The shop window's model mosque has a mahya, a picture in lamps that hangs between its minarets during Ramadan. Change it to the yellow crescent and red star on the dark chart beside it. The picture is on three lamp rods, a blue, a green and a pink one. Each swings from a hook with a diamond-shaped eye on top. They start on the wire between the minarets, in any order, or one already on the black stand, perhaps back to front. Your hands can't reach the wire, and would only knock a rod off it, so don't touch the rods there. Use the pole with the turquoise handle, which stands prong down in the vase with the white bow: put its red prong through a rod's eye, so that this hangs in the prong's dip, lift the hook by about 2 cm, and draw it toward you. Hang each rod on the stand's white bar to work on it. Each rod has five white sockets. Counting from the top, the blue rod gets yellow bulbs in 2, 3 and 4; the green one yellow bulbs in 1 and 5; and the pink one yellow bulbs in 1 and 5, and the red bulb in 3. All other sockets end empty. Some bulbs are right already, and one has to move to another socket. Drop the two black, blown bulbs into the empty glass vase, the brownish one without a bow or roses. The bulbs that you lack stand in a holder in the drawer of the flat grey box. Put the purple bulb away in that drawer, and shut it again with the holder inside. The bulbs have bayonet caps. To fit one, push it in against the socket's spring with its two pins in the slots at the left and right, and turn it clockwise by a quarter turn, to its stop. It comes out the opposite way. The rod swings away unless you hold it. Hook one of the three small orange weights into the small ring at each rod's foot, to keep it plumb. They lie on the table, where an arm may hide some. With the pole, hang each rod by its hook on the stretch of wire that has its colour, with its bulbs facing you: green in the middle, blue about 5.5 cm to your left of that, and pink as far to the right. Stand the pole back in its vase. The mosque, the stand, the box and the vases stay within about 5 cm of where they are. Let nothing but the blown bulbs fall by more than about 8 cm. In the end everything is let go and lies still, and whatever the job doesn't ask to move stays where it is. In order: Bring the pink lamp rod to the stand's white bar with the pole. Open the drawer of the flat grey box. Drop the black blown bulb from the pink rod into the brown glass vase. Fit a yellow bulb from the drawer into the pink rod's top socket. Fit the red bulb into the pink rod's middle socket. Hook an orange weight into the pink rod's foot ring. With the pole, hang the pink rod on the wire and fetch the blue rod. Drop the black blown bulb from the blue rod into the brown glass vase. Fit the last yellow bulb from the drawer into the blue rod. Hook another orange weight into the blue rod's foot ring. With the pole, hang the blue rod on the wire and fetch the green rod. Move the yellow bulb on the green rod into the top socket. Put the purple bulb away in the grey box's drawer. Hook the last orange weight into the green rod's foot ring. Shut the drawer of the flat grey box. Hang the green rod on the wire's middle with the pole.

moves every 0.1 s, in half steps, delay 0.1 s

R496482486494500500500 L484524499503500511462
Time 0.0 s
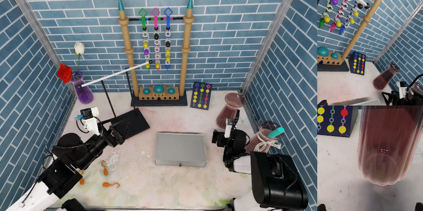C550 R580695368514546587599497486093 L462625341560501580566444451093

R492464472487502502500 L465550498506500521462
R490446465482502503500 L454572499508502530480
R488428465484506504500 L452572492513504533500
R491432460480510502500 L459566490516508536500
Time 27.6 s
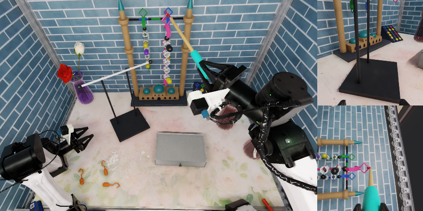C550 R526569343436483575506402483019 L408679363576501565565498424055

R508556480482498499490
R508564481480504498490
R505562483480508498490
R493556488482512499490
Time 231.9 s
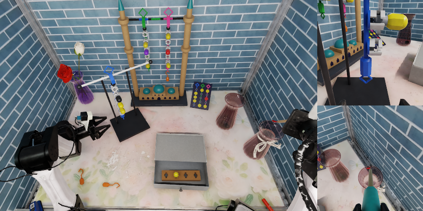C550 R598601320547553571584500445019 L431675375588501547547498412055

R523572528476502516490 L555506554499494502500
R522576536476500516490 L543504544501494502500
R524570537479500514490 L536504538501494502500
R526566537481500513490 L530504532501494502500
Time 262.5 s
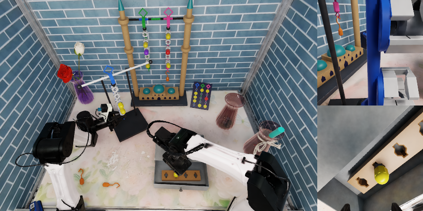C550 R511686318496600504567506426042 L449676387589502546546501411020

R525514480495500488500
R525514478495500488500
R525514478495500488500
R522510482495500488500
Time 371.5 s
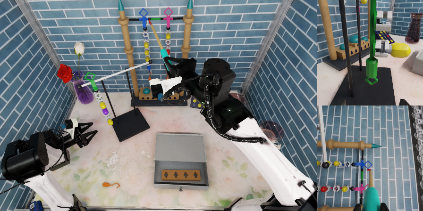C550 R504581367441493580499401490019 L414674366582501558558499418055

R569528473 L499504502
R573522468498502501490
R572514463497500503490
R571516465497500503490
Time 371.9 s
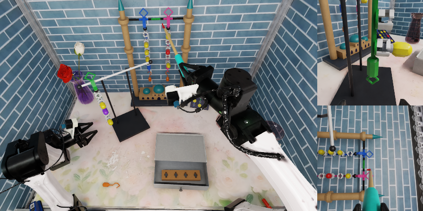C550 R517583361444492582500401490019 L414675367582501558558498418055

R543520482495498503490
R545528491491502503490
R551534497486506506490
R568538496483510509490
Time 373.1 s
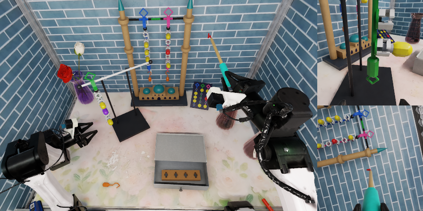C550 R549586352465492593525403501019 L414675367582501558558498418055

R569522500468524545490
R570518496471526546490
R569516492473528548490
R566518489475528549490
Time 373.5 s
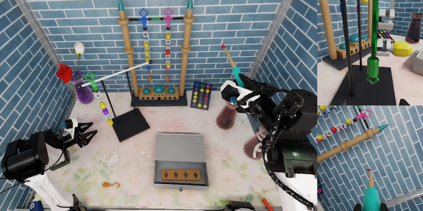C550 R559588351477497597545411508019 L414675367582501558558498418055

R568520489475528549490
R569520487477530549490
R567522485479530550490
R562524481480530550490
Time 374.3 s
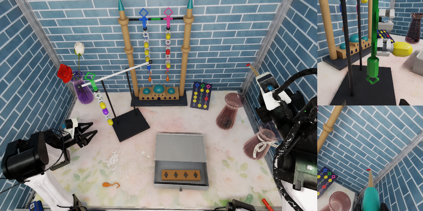C550 R577589343505505600581441499019 L414675367582501558558498418055

R557524471489532551490
R553526470491532551490
R552524468491532551490
R548524465493532550490
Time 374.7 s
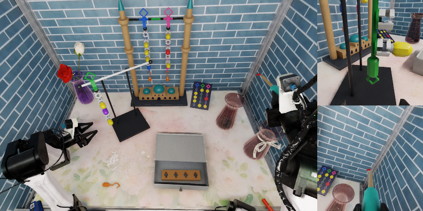C550 R585591337519510598591460487019 L414675367582501558558498418055

R547524464495534551490
R545532463495534551490
R544534459495536551490
R543540455490538547490
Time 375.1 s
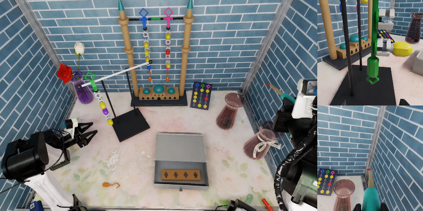C550 R591592330532514594594481471019 L414675367582501558558498418055

R538546459485536543490
R531546468483528537490
R525548472476526532490
R523546473472524529490
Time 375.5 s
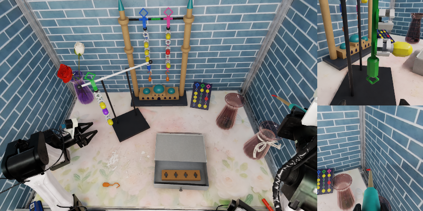C550 R594595323543522588590496457019 L414675367582501558558498418055

R521544479469520526490
R519544487473516521490
R517542493466512521490
R516538496461512524490
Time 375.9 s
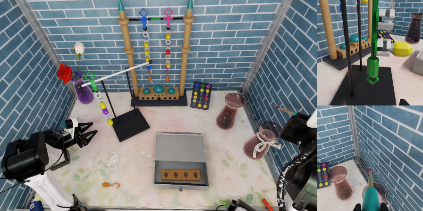C550 R596597319548532582586501449019 L414675367582501558558498418055

R518528503464510521490
R518530510469508518490
R517534507474508515490
R514524508478506510490
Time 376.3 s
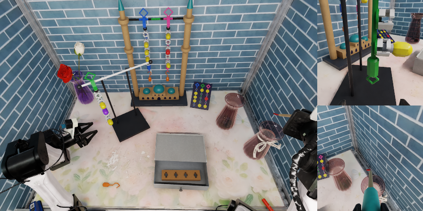C550 R597597320547544576585501447019 L414675367582501558558498418055

R513518506483504507490
R513518506486504506490
R511520503486504506490
R510520503488502507490
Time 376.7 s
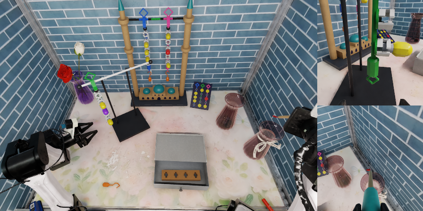C550 R597597321547547574584501446019 L414675367582501558558498418055

R510518503488502505490
R509518505488502505490
R506516506491500503490
R506512502493502502490
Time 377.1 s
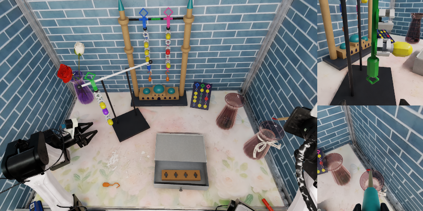C550 R598598321547550573584501446019 L414675367582501558558498418055

R502506499
hold
hold
hold
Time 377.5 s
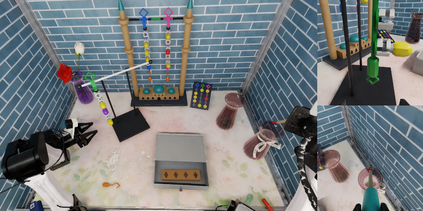C550 R599600322547553570583500445019 L414675367582501558558498418055

R498496499
R498496499
R498496499
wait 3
R505520506494500505490 L522502517500506500500
R509542511487500509490 L543504536499514498500
R514560521481500513490 L557506547498518499500
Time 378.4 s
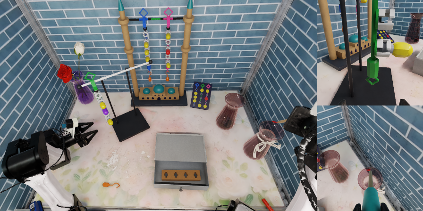C550 R599600322547553570583500445019 L416675368583501556556498417055

R520572529476500516490 L555504546500514500500
R524572532478500516490 L542500534502508501500
R528574538479500514490 L533502529
R530570540479500514490 L528504523
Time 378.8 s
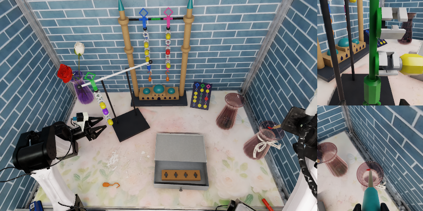C550 R601608325543562565583500445019 L425675375588501548548499412055

R528562544482500511490 L529502521502498501500
R528552544489500507490 L530500519
R530554545489500507490 L531500516503500503500
R528554540493500504490 L519500512
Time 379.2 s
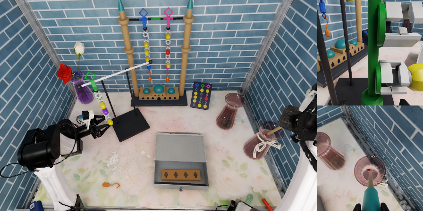C550 R605618331539571559583500445019 L431676377589500547547499411055

R526552537495500503490 L508500509
R519554527 L498498506504498501491
R516550522 L497498503504498501491
R514550517 L497498503504498501482
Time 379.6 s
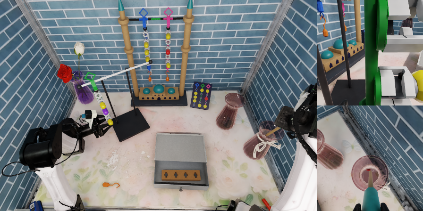C550 R608626335537574556583500445019 L433676378589501546546499411049

R511544512502500499490 L498496501504498501482
R510538509 L498496501504500501482
R511538512 L498496501504500501482
R508548507500500500490 L498496501504500501483
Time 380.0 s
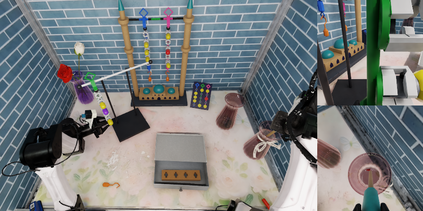C550 R609634336537575555583500445019 L433676378588501547547499412023

R503556503496500501490 L498498499502500501486
R502538501 L500498500502500501491
R502520499 L500498500502500501491
R504504499502500499531 L500498500502500501491
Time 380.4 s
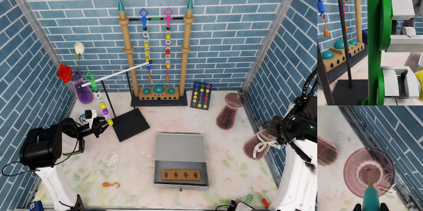C550 R609642337536577553583500444019 L433676379588501547547499412019

R502502499502500499531
R501506498500500500525
R499508498
R499512496
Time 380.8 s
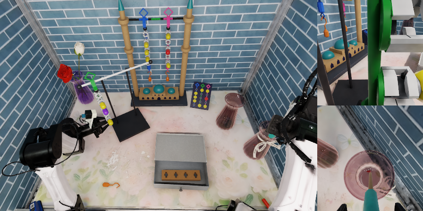C550 R610641337537576554583500444049 L433676379588501547547500412019

R499510496
R483496474493500504500
R469480451489502507500
R469478451489502507500
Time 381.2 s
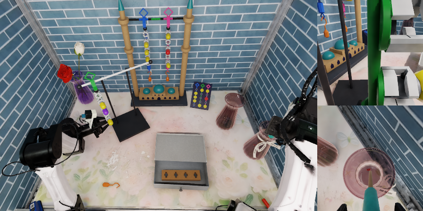C550 R609642336536577553583499445049 L433676379588501547547500412019

R471458443493510504500
R476450441494518505500
R464442453499520504500
R449436470505520504500
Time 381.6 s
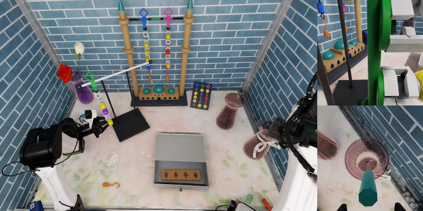C550 R605635329537578551581499442049 L433676379588501547547500412019

R450454480505516504500
R447468490508514507500
R444480500512510510500
R429478512516506509500
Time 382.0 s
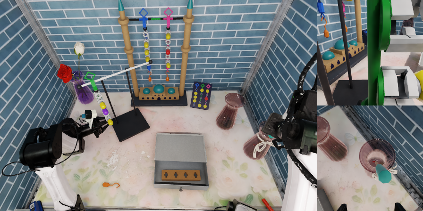C550 R596627329537575555581503441049 L433676379588501547547500412019

R452480506514508508500
R454484507516508509500
R451490510518506510500
R429492520520500510500
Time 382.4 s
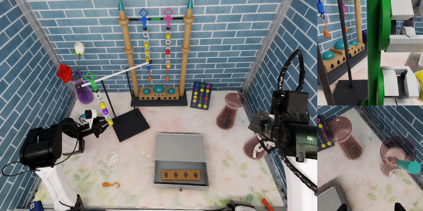C550 R584624332532572562582511445049 L433676379588501547547500412019

R451496518516502509500
R454496521516506509500
R449498522517506512500
R428498524519498512500
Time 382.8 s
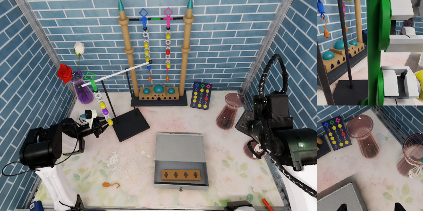C550 R572624334524568569585519451049 L433676379588501547547500412019

R447496522517502512500
R449494522519504512500
R444494525519504512500
R427496526521500515500
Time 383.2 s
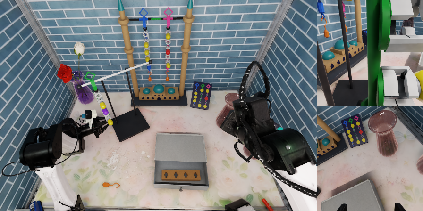C550 R560625337515564575587527459049 L433676379588501547547500412019

R445494523519502512500
R446494525519504514500
R440492526519502514500
R423492527521498515500
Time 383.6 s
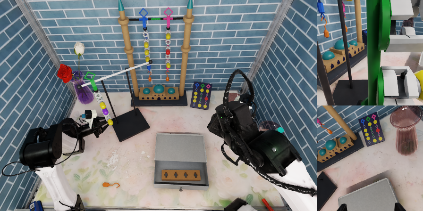C550 R549625339507559580587536466049 L433676379588501547547500412020

R437494527517500512500
R437496529517500512500
R432494530519500512500
R418494527521496515500
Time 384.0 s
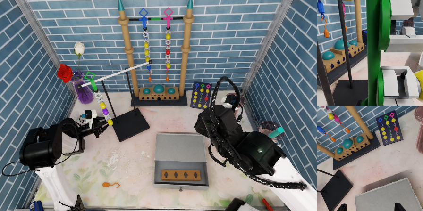C550 R537625341498553585586544475049 L433676379588501547547500412020

R436494526517500512500
R436492526517500512500
R429490527519498514500
R417492527521494515500
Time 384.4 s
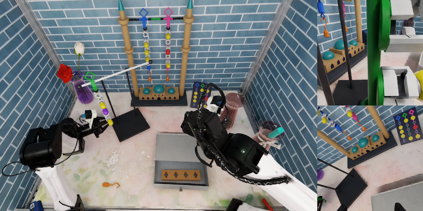C550 R525625343490546588585551484049 L433676379588501547547500412020

R434494524517496512500
R432492525519498512500
R426490523521496515500
R411494525521494515500
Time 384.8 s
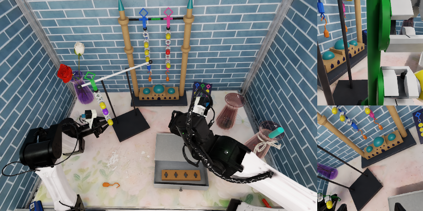C550 R513626345482538591582557493049 L433676379588501547547500412020

R433496521516496509500
R433492521517496512500
R429490520519496512500
R414494520521492515500
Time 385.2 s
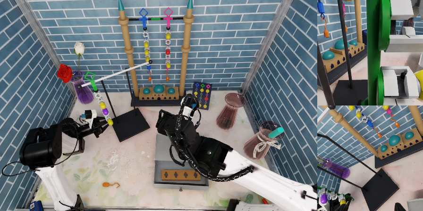C550 R501626348475530592578562501049 L433676379588501547547500412020

R406500521521490513500
R406500521523490513500
R406494520523490515500
R404494519522490517500
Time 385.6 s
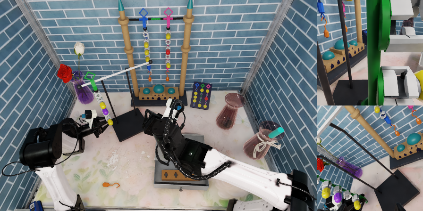C550 R487628350468521592575566511049 L433676379588501547547500412020

R403496516522490517500
R403496516522488517500
R403498516521488515500
R405496517519488514500
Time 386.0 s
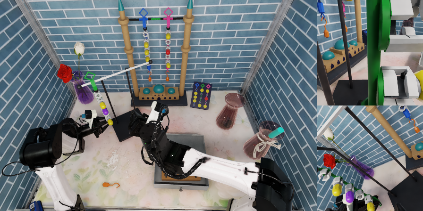C550 R473632353462512592571568521049 L433676379588501547547500412020

R403494516517488513500
R428484509515490513500
R430490510512492508500
R431494514508492507500
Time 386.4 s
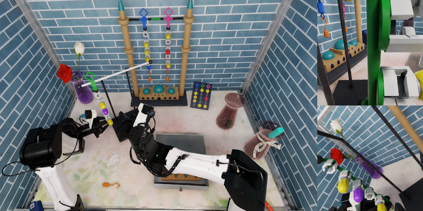C550 R461636356457506590567568528049 L433676379588501547547500412020

R421502518507494504500
R438508512506494502500
R445506508504494501500
R452494508503496503500
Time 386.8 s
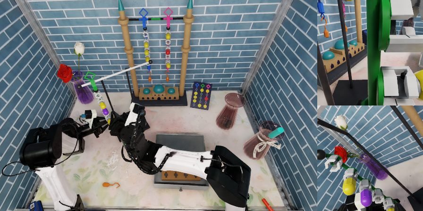C550 R453637358456503590566568530049 L433676379588501547547500412020

R451486510505496506500
R455492509503496503500
R460500507
R463504505
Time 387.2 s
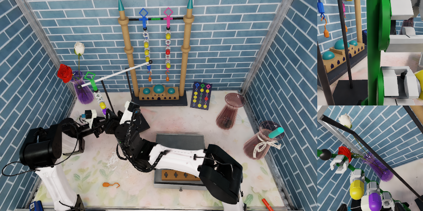C550 R448636360455501589565569532049 L433676379588501547547500412020

R465504504
R465506504502498501500
R465508504
R470508503
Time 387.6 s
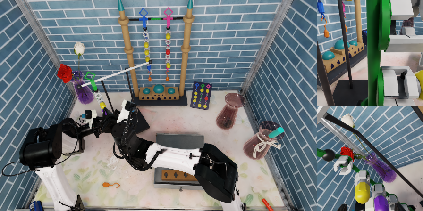C550 R445635361455499589564570533049 L433676379588501547547500412020

R477504501
R483502501
R483502501
R483504501
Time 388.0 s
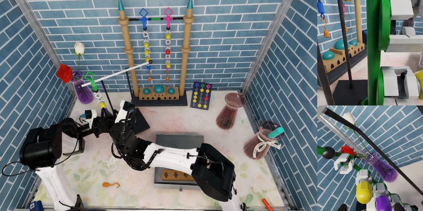C550 R443635361454499589563570533049 L433676379588501547547500412020

R484504499
R487508500
R492510500
R496506501
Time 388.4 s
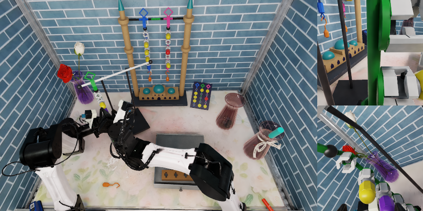C550 R442635361454499589563570534049 L433676379588501547547500412020

hold
hold
hold
hold
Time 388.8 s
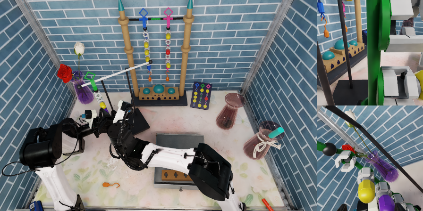C550 R441636361454499589563570534049 L433676379588501547547500412020

hold
R487502509498496501500
R474504515495492503500
R469504526495494503500
R473510534496496501500
R480508538
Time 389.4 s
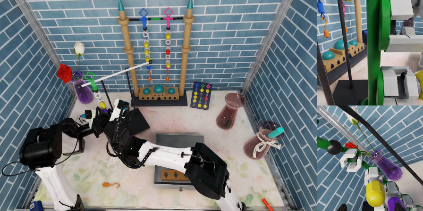C550 R437635363451499587562570535049 L433676379588501547547500412020

R489504545497500503500
R498500535
R502500521
R503502511
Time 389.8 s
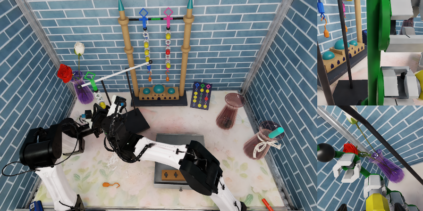C550 R434635368451499587562570535049 L433676379588501547547500412020

R502502507
R504502507499500502491
R504502507499500502491
R504502507499500502482
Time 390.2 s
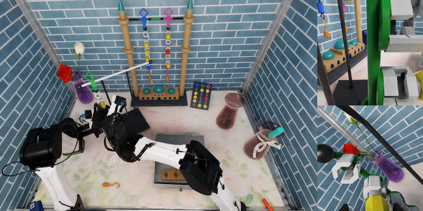C550 R434635368451500587562571535043 L433676379588501547547500412020

R504502507499502502482
R503502505499502502482
R501502502500500500483
R500500500500500500485
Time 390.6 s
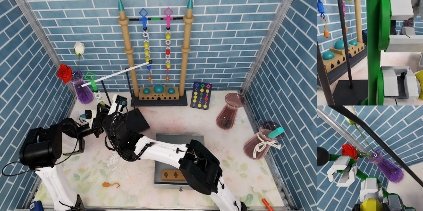C550 R434636369451500587561571534022 L433676379588501547547500412020

R500500500500500500485
R500500500500500500491
R500498500500500500491
R496500507500500500491
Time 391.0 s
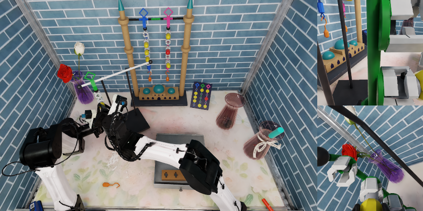C550 R434636369451500587561571534022 L433676379588501547547500412020

R492502512
R491500516
R491500516
R495500515 L506500495
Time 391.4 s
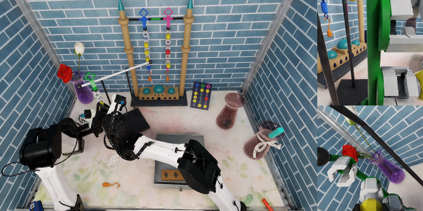C550 R433635370452499587561572534022 L431676379587501549549500413020

R496500513 L506500494
R497502510523500459490 L509502490
R500502508546502418490 L509502490502506501490
R500502508565502382490 L509502490502506501490
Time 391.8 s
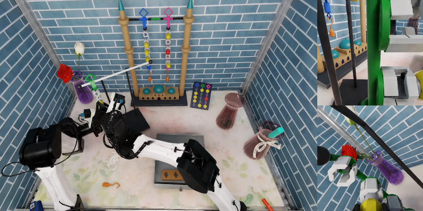C550 R433635371452500588565566536021 L431676380587501550550499413020

R500502508578504361490 L507504490502506501490
R498502506583504352490 L507504490
R498502506584504348490 L507504490
R498502506584504348490 L507502492
